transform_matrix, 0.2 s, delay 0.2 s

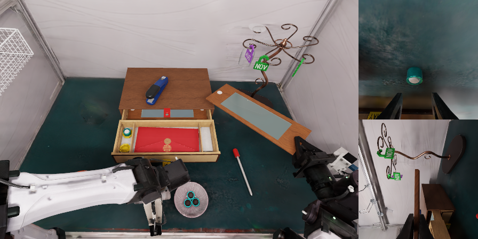R 266 -365 218, 99 8 -8, -7 -6 -100, 6. L 176 60 55, 29 5 -96, -15 99 0, 38. Camera -20 -4 688, 61 -3 -79, 0 -100 3
right matrix: 0.086 -0.071 0.994 0.266 -0.995 -0.056 0.082 -0.365 0.050 -0.996 -0.075 0.218; gripper: 0.006
left matrix: -0.946 -0.148 0.290 0.176 -0.141 0.989 0.048 0.060 -0.293 0.004 -0.956 0.055; gripper: 0.038

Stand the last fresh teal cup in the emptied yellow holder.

right gripper: 0.000
left matrix: -0.948 -0.140 0.287 0.177 -0.134 0.990 0.038 0.057 -0.290 -0.002 -0.957 0.045
